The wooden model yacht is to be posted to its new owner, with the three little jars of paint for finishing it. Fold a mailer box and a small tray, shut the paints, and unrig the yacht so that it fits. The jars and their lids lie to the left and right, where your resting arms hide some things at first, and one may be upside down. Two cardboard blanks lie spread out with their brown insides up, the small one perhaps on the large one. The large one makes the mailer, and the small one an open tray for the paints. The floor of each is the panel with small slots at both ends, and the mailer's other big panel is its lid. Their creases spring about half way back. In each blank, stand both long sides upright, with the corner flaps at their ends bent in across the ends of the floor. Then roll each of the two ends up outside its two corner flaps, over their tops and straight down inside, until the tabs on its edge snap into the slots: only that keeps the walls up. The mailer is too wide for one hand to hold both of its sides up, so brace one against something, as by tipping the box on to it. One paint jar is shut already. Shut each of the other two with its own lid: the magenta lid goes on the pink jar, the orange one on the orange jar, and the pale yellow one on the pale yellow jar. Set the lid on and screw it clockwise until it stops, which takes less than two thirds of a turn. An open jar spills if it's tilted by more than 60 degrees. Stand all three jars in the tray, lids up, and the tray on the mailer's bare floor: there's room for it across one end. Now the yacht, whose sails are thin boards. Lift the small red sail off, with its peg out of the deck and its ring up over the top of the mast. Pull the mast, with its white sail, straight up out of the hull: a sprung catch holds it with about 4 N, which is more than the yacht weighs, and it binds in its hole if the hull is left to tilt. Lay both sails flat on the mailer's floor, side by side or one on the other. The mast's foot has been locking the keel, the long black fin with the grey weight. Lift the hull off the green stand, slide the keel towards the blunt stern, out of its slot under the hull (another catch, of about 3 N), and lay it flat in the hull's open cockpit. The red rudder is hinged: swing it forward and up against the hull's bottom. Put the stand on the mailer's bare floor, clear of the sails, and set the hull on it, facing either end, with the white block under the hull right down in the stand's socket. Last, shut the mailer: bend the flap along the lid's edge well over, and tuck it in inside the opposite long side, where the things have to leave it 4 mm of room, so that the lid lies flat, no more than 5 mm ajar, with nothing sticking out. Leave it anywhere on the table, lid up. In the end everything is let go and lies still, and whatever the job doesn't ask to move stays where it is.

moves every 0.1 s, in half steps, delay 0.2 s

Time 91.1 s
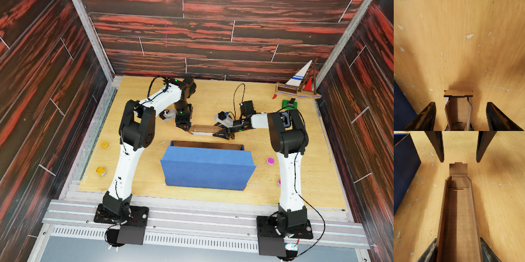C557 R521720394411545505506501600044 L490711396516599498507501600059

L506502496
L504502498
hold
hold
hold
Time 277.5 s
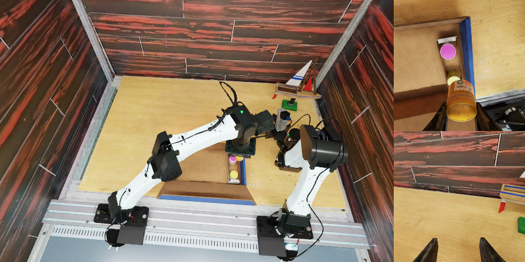C557 R583694399476506597597503524049 L542688343513599504598488482031

R588530521488536497500 L486542505499490512490
R592530521488538497500 L488534507501492512490
R590530519486536497500 L487532507501494512490
R588530519486536497500 L487530507503494512490
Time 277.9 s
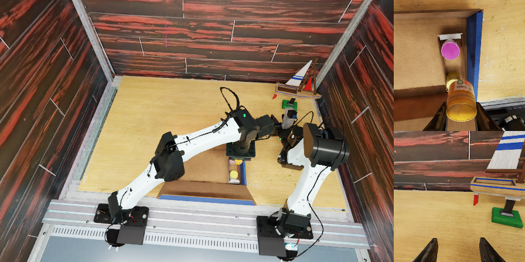C557 R595698403493510599600504506049 L542693342510600501599490489031

R567524511490526497500 L487528507503496512490
R557524508490522497500 L488526505503498510490
R551522506490520497500 L490518507503498508490
R551518510492520497500 L494508504
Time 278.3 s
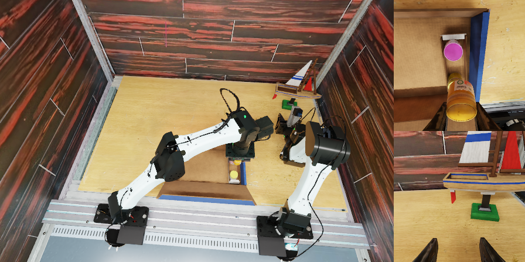C557 R605701405508515599600503491049 L541695342507600501599493491031

R547514508494518496500
R543514507494514498500 L500496502
R538514503494512498500 L502494500
R537510505494512498500 L502494500
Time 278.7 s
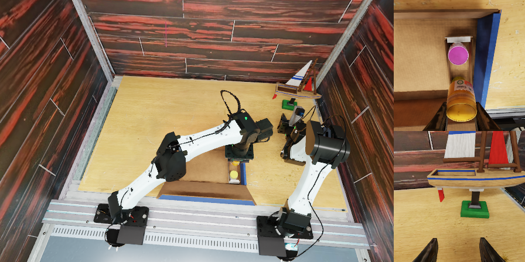C557 R610703407516517597599503484049 L540697343504600502600496492031

R535510505494512498500 L502494500
R535510505494512498500 L502494500
R530510504496510498500 L502494500
R524510502496508498500 L502494500
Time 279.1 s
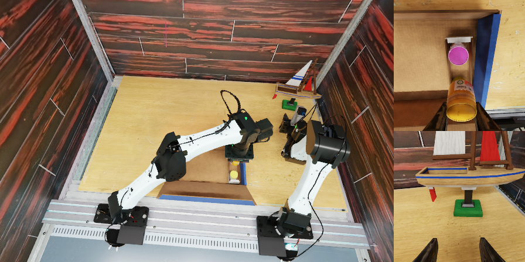C557 R614704407520519596598502479049 L540697343504600502600496492031

R520506500496504498500 L502494500
R516502501 L502494500
R516500503 L502494500
R514498503 L502496500
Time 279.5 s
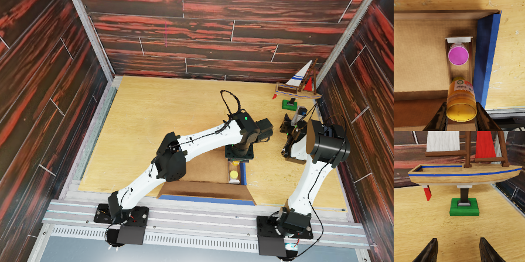C557 R615705407522520595597502477049 L540697343504600502600496492031

R512498503 L502496500
R506500502
hold
hold
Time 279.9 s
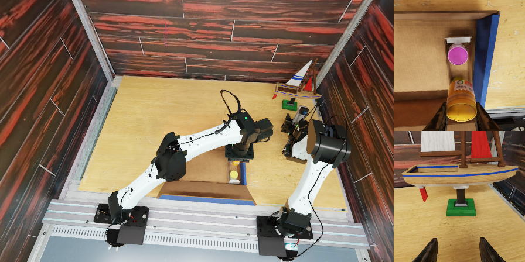C557 R617705407524521595597502475049 L540697343505600502600496492031

hold
hold
L500522498494500506490
L500546498491500515490
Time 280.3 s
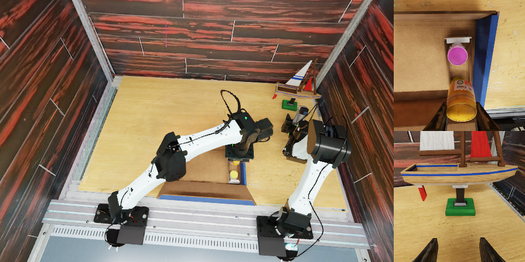C557 R617705407524521595597501475049 L540697343505600502600495492031

L498548496491500515490
L487550491491500517490
L479532488491500515490
L485518491493500511490
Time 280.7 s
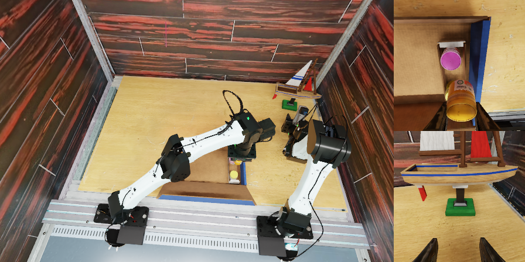C557 R617705408524521595597501475049 L543699344504600502600496492031

L487528491495500508490
L489538493494500506490
L491548493494500506490
L500534498
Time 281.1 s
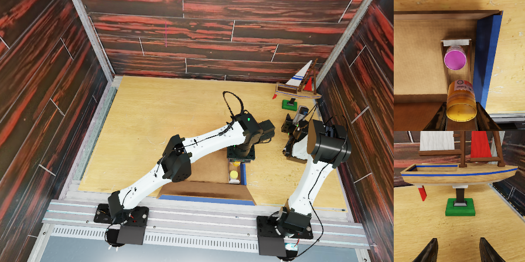C557 R617705407524521595597501475049 L541702343500600500600500492031

L508524501
L506524502
L506520500502500494490
L508512499501500492490
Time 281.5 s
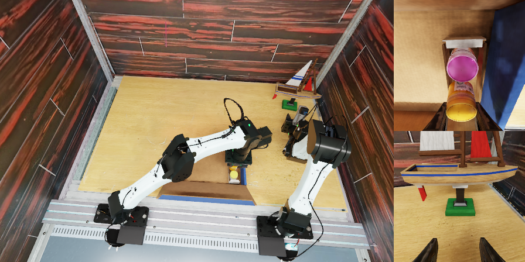C557 R617705407524521595597501475049 L539710343496600498600504492031

L508504501503500492490
L508504501503500492490
L508504501502500494490
L504502502
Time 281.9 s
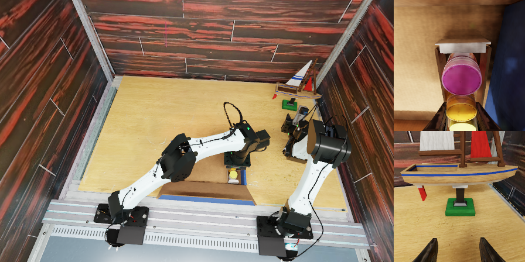C557 R617705407524521595597501475049 L539714342496600498600504492031

L504502502
L506502502
L506502502500500496514
L506502502500500496509
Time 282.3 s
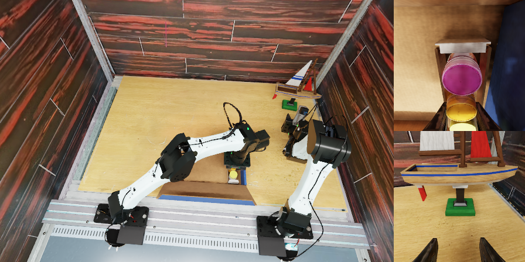C557 R617705407524521595597501475049 L539714342497600498600503492031

L504502500500500498506
hold
L496500498
L496500498
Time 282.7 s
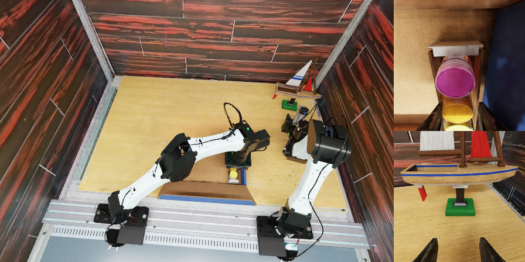C557 R617705407524521595597501475049 L541714343499600499600501492040

L496500498
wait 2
L498480498
L498458498
L498412498502500496500
L498380500505500490500
L481392512513508487500
L468400527523514482500
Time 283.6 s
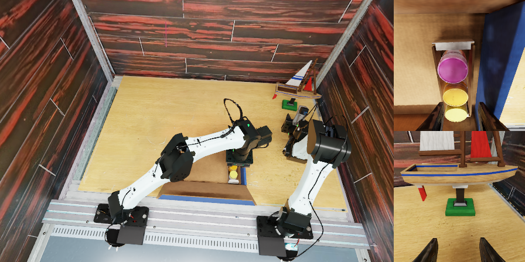C557 R617705407524521595597501475049 L542707343501600499600499492040

L457422545533524479500
L463442571542528475500
L473462588548532472495
L481472594552534472495
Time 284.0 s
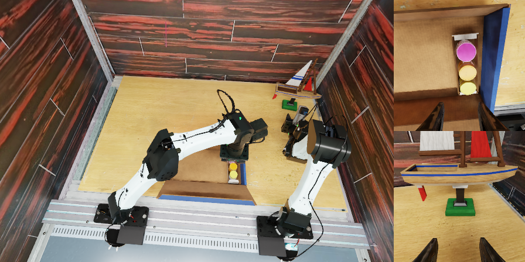C557 R617705407524521595597501475049 L534695343506600505599495485040

L487468593554536470500
L491460593556538470500
L493452595558538467500
L493448597560538467500
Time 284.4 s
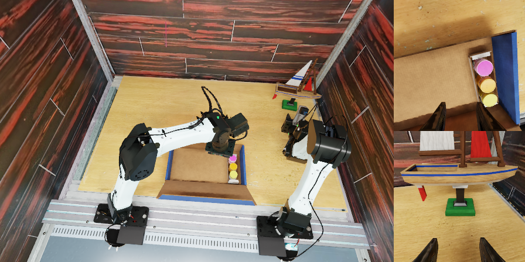C557 R617705408524521595597501475049 L525695353517597520595490469036

L491448597560538469495
L491446595560538469495
L493444593558540469500
L495440589558540469500
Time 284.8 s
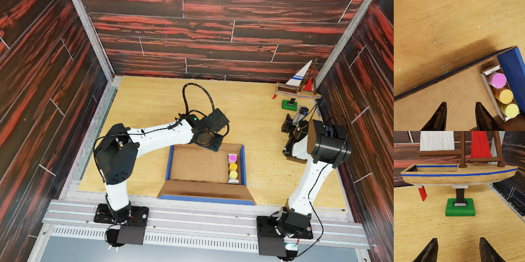C557 R617705408524521595597501475049 L517694363531589535587488452033

L497436587558542467500
L495434585560542467500
L494432581560544467495
L494428579562544467495
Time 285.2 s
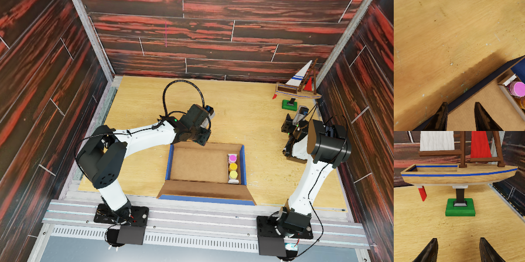C557 R617705408524521595597501475049 L509693374545577545578491437032

L494424577564546467500
L494422575564546469500
L492422573566546469500
L491428569564546471500
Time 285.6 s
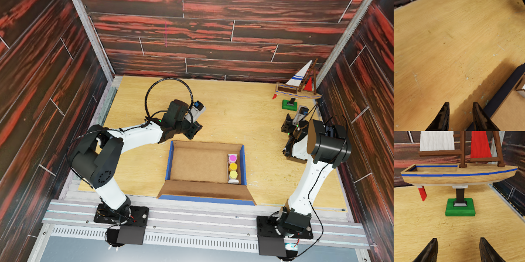C557 R617705408524521595597501475049 L502691385560563550566496425028

L487444563562546473495
L483452560560546475495
L480450556560546475500
L480446556562548475500
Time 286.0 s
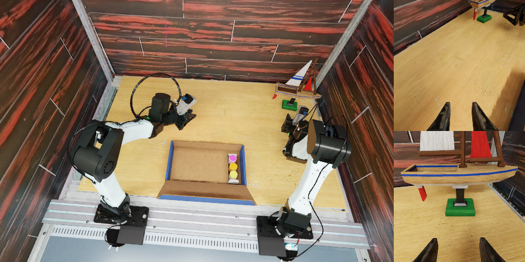C557 R617705408524521595597501475049 L497686397575543551553507416025

L482438554562546475500
L486430549560542477500
L489434537557536480500
L500444520545528486500
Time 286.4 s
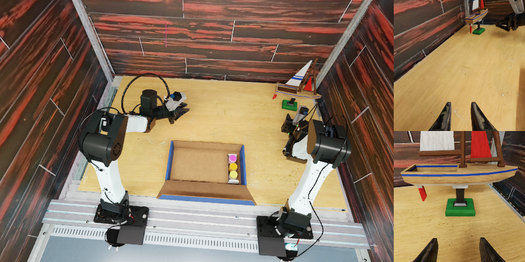C557 R617705408524521595597501475049 L490686406586526544541517410023

L499454516539524489495
L497460516533520491495
L492466523531516492500
L488474523527514492500
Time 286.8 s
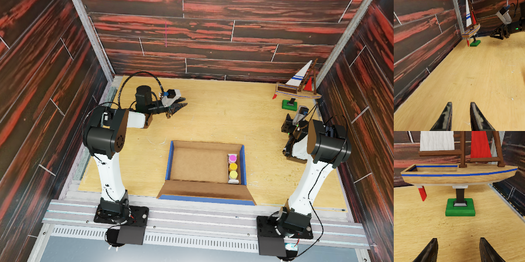C557 R617705408524521595597501475049 L489681410592513536532528409020

L489476519527514492500
L489478519526514494500
L489476519524512494500
L491478517522510494500
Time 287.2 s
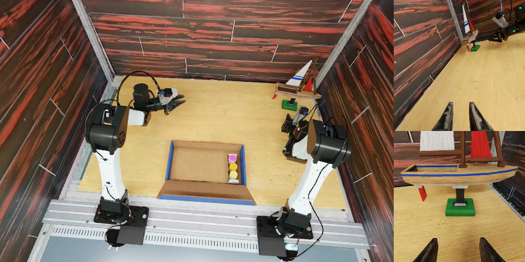C557 R617705408524521595597501475049 L487680412594508532528534410019

L495480512518506495500
L497486508514504497500
L499486508510504497500
L499488508510502497500
